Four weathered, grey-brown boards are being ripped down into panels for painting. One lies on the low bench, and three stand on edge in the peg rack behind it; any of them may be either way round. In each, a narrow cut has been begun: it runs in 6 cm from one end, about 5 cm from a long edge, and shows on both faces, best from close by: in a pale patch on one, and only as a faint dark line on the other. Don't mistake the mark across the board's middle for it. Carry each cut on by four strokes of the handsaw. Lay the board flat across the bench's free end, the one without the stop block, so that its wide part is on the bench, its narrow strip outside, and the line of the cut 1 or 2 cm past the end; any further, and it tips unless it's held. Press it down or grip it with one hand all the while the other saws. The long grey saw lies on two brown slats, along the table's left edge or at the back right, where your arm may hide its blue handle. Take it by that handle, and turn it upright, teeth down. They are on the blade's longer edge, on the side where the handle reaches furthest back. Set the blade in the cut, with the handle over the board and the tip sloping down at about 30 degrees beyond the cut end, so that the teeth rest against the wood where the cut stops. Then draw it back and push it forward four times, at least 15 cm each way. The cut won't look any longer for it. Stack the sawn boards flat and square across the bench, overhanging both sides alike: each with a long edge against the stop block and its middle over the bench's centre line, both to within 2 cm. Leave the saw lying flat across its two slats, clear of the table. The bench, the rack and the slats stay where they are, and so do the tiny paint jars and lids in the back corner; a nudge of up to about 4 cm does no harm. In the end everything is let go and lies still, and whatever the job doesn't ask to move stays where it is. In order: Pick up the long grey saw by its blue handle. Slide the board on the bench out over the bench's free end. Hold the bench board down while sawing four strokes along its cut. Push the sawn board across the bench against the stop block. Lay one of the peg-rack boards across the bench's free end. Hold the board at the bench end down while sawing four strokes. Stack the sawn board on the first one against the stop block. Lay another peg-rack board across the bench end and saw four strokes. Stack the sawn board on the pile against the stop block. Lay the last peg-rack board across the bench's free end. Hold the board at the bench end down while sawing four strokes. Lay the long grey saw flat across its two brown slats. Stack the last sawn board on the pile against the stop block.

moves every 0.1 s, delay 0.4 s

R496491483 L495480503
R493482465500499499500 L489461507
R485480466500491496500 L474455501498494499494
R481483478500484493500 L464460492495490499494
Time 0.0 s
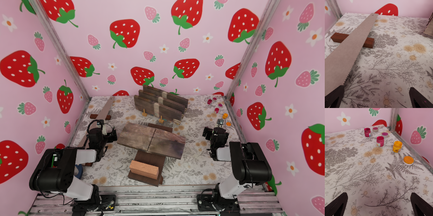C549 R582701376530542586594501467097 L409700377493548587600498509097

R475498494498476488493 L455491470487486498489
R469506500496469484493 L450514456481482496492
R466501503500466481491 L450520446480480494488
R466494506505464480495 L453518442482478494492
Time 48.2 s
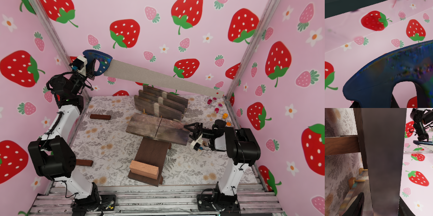C549 R530683366403501523499400504036 L417587405546455577583552481028

R502504502499502500482
R501485499503500500490
R500466496508498499490
R498465485508498499490
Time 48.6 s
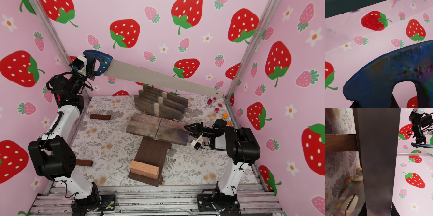C549 R530681367403501522499400500019 L417587405546455577583552481028

R495464475509498499490
R491468464510498500490
R487474457511496500490
R487475456512496500490
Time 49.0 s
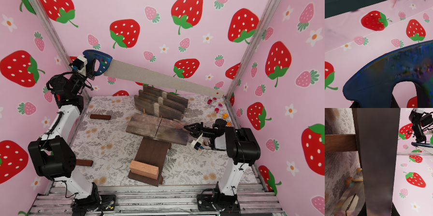C549 R530681367403501523499400502019 L417587405546455577583552481028

R485472456514495500490
R484470456515495500490
R484471456515495500490
R485474458514496500490
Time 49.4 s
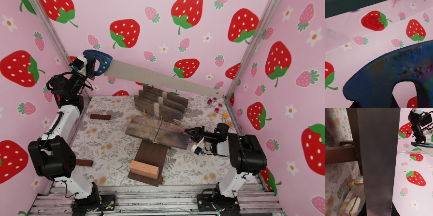C549 R529680358404502526500400506019 L417587405546455577583552481028

R487476461513496500490
R488481465510497500490
R489485467507498500490
R492485478507498501490
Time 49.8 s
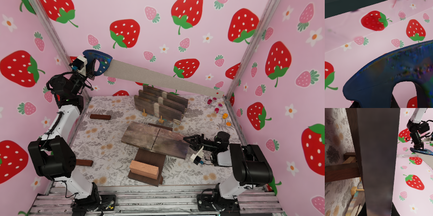C549 R526679345403502526499400505019 L417587405546455577583552481028

R494484487508497501490
R496482495509497501490
R496481497510497501490
R496481496510496501490
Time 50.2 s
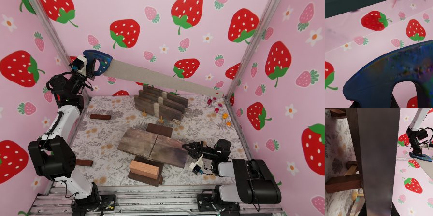C549 R523679335403503526499400505019 L417587405546455577583552481028

R496480496510496501490
R496481496511496501490
R497482497511497500490
R498486498509498500490
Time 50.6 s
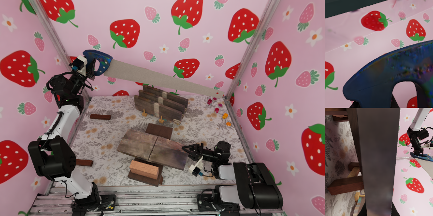C549 R523680333404503527499400507019 L417587405546455577583552481028

R499490499506498500490
R500495501503499500490
R500499502
R501501503
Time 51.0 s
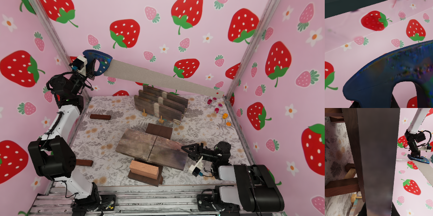C549 R522677332403501525499400502019 L417587405546455577583552481028

R501502503
R501502503
R501502503
R501502503
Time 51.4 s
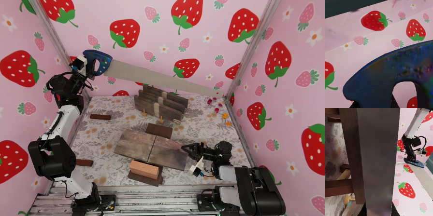C549 R522674332403500522500400497019 L417587405546455577583552481028

R501502503
R501501502
hold
hold
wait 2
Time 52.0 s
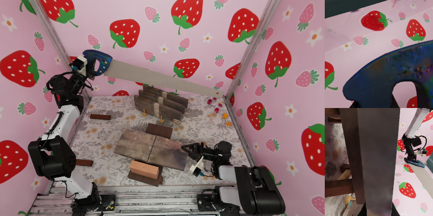C549 R522675332403500523500400498019 L417587405546455577583552481028

hold
hold
R498504497
R497508494499499500490
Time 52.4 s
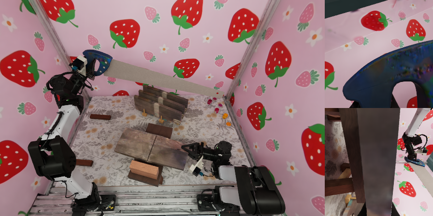C549 R522675332403500524500400498019 L417587405546455577583552481028

R497511492
R496514489498498500490
R496516487498498500490
R495515486498498500490
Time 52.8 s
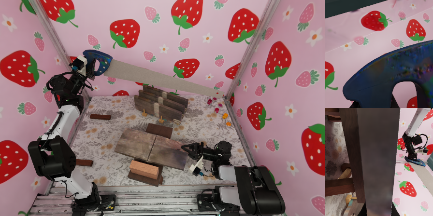C549 R522675333403500524500400499019 L417587405546455577583552481028

R495514485498498500490
R495513485
R497509487
R498507489
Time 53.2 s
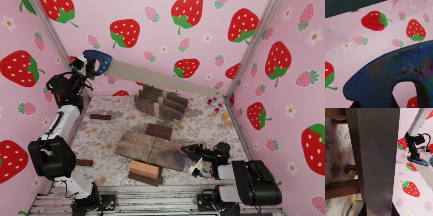C549 R521679332403501523499400502019 L417587405546455577583552481028

R498506489497498500490
R498505489497498500490
R498505489497498500540
R498505489497498500540
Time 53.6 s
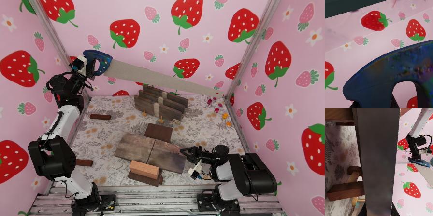C549 R521681330403501523499400501019 L417587405546455577583552481028

R498506490497498500540
R499509493494499499512
R500508496495499499507
R500507499495500499500
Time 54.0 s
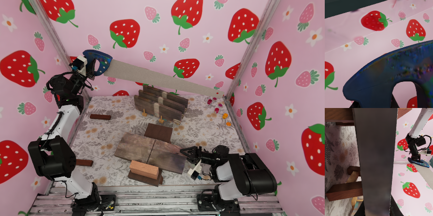C549 R520681330403500523499400499041 L417587405546455577583552481028

R500507499496500499500
R500505500
R500503500
R506499516501502500500
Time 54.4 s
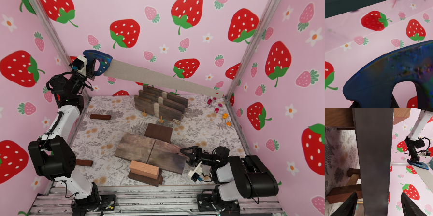C549 R520681328402501522499400501067 L417587405546455577583552481028

R513496532502503500500
R516495545499504501500
R517493550496505502500
R513497543484505505500
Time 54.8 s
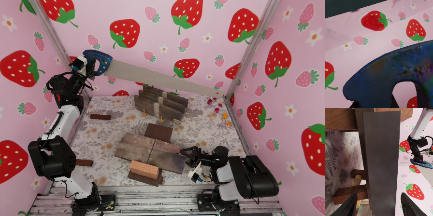C549 R520683327402502521499400504067 L417587405546455577583552481028

R511499540474505508500
R509501540465506512492
R508501542459508514492
R508501543456510515491
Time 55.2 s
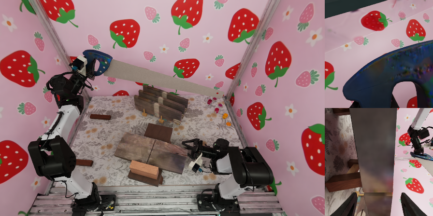C549 R524682340403502526500400506067 L417587405546455577583552481028

R508499543456511516495
R509501544455511518493
R509505544453511519495
R509505544454511520493
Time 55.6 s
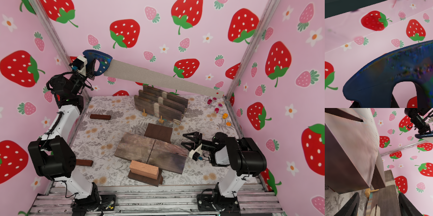C549 R526683351404502529510408537060 L417587405546455577583552481028

R509503544456511521495
R509505543456511522493
R509506542456511523495
R510503544463508521495
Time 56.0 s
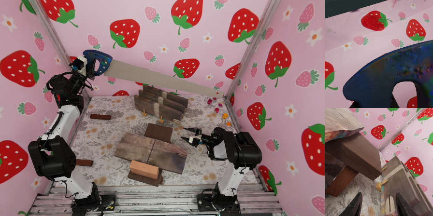C549 R527684362407501536526434570051 L417587405546455577583552481028

R511502546469506518500
R514500549480501512500
R515500549487498508500
R514501534492498505500
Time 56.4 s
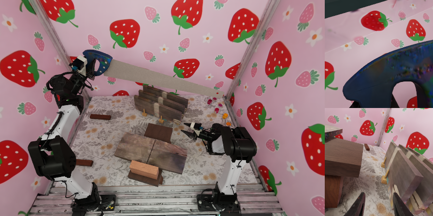C549 R529687374410501544542475587043 L417587405546455577583552481028

R509504516493498503500
R504505503495498502500
R502503502497499501500
R503501503
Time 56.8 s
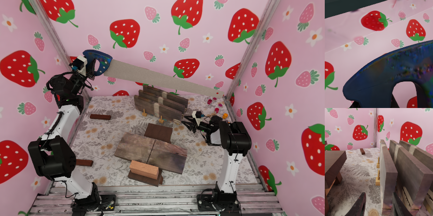C549 R532687389411499545545496589041 L417587405546455577583552481028

R504501504
R504500504
R503500504
R502499502
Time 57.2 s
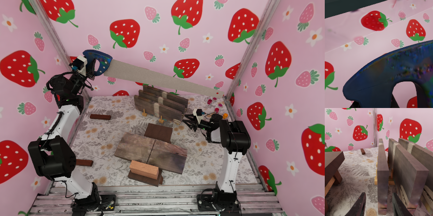C549 R533688390410500543543501590041 L417587405546455577583552481028

hold
hold
hold
R492489480501501500500
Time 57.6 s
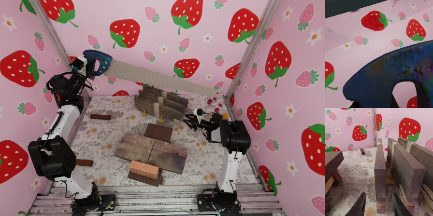C549 R533688391410500543543502590041 L417587405546455577583552481028

R484478461501502499500
R475475455501498496500
R468470464504493493500
R467480477503489490500
R468497480498487488500
R469503482496486487500
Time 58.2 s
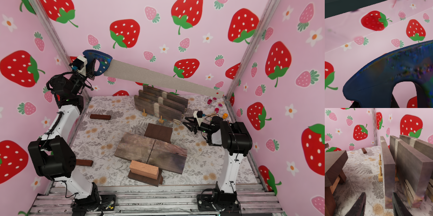C549 R532688384410502544544506590041 L417587405546455577583552481028

R469501481497484487500
R468501477497483487500
R468500474497482487500
R467500471496481487500
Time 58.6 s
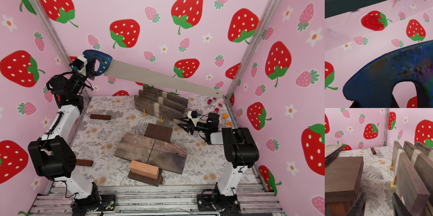C549 R522680377406508534534499594041 L417587405546455577583552481028

R467499469496480487500
R465499468496479485505
R465504467495478484505
R464512465493479483500
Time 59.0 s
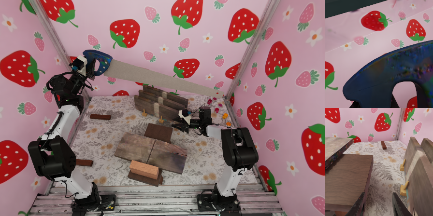C549 R512679375404520519518497598041 L417587405546455577583552481028

R465517462491480483500
R468520462492486486500
R472521465494491490500
R480518465495496494500
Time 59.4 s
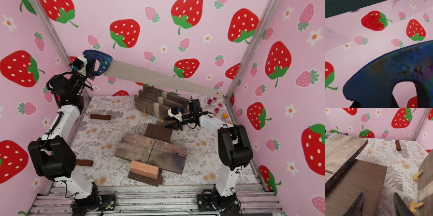C549 R500674371405531499497493600045 L417587405546455577583552481028

R486514467496499496500
R491505466498500498500
R492497464
R491498460
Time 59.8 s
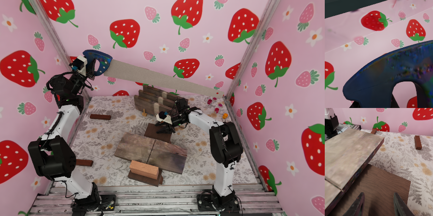C549 R488679362410541484482499598045 L417587405546455577583552481028

R493497462
R493498464497498499500
R493499466494496499500
R494499471494495500500
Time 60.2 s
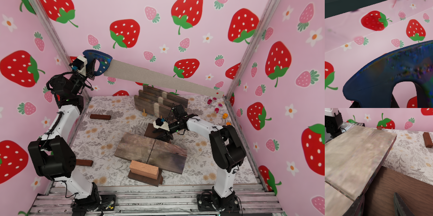C549 R486682355411542484482500598045 L417587405546455577583552481028

R496499474494495500500
R504493489494494500500
R513486504494494500500
R522483518495497502500
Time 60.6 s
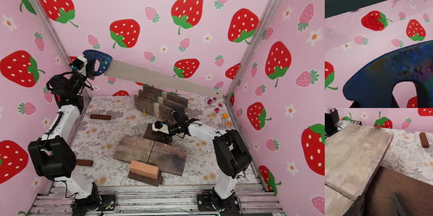C549 R485681352411544489486496599045 L417587405546455577583552481028

R531485528496502505500
R540496527497509508500
R542502523499513511500
R540504520501515514500
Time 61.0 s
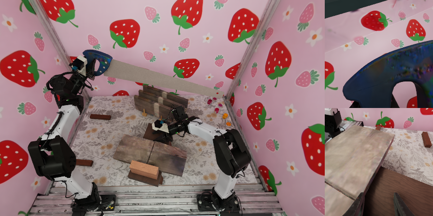C549 R486679353411544486484499599045 L417587405546455577583552481028

R539497521504517516500
R535487525508517517500
R536490528508519515500
R534491528507518514500
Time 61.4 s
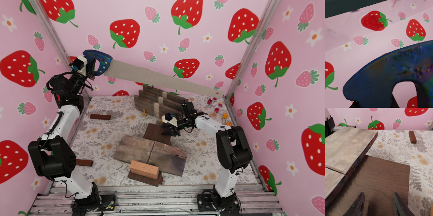C549 R498680362408538494495503600045 L417587405546455577583552481028

R534492527508519512500
R536493528507520511500
R535493527507519511500
R534494529507519511495
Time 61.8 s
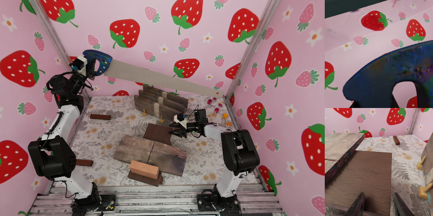C549 R509682366403524511512503599045 L417587405546455577584552481028

R535496530507519511495
R534498534507517510500
R532500537508514508500
R528504543507508505500
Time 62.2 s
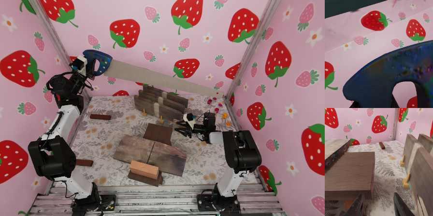C549 R519683372405513528529503596045 L417587405546455577584552481028

R525505549508504503500
R518500537508502501500
R511498518505501501500
R505497504503501500500
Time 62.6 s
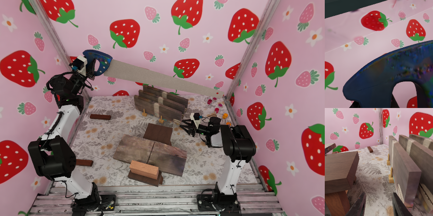C549 R528687380409504541541507591041 L417587405546455577584552481028

R504496503503501500500
R505497504503502500500
R505497504503502500500
R505498504503502500500
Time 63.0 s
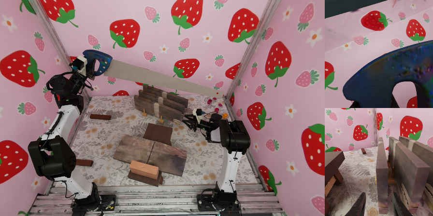C549 R532689390409501542542504590041 L417587405546455577584552481028

R504499504
R503501503
R502501502
hold
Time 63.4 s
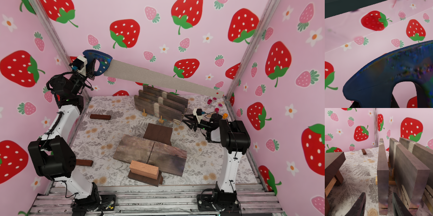C549 R532688390409500542542503591041 L417587405546455577584552481028

hold
hold
hold
R490499506
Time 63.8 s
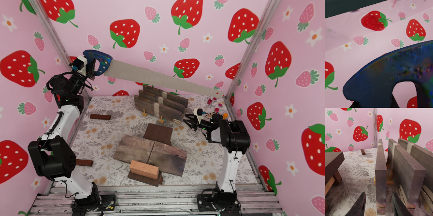C549 R533688391410499543543501590041 L417587405546455577584552481028

R481497512
R473496516
R466498515
R467503514497500500500
R470506515496501500500
R475506514496502500500
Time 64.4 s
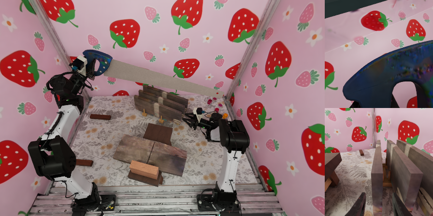C549 R532686393410498544544500590041 L417587405546455577584552481028

R478505511496502500500
R481504508496501500500
R484504507496501500500
R489505505496501500500
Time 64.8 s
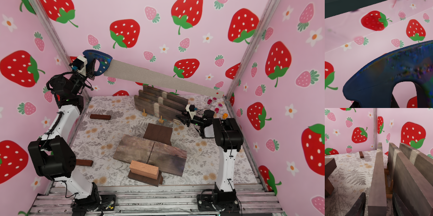C549 R522685398409498542542498591041 L417587405546455577584552481028

R492505502497501499500
R494505500497500499500
R495504499
R495503499498499499460
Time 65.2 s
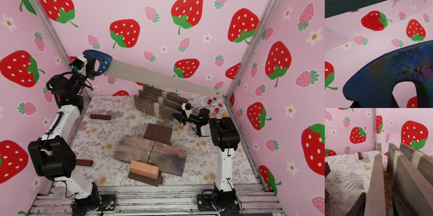C549 R517685401410498543543499590041 L417587405546455577584552481028

R495502499499499499460
R495501500499500500481
R496501500500500500482
R496501500500500500482
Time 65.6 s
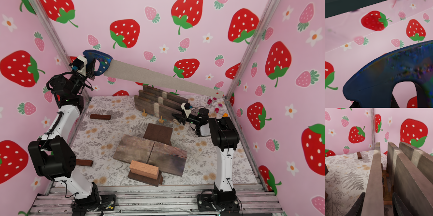C549 R516686401410499544544501590031 L417587405546455577584552481028

R496501500500500500482
R497463500511500501490
R497425500521500502490
R497409499521500502490
R497396498522500502490
R499384496524499502490
R501374495528498503490
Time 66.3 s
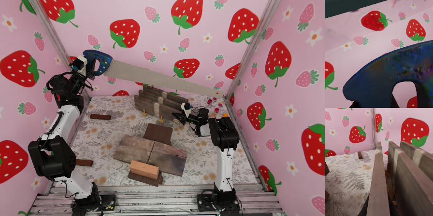C549 R516686401410500544543502590019 L417587405546455577584552481028

R503380493530497504490
R505387492532496505490
R506394490533496506490
R506396490533496506490
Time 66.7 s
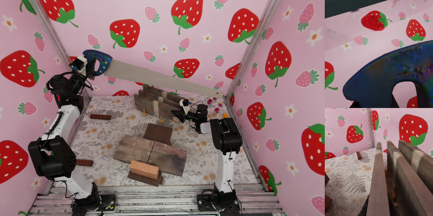C549 R514681402411506546546508588019 L417587405546455577584552481028

R506396490534496506490
R506396490534496506490
R505398489534496506490
R505405488533496505490
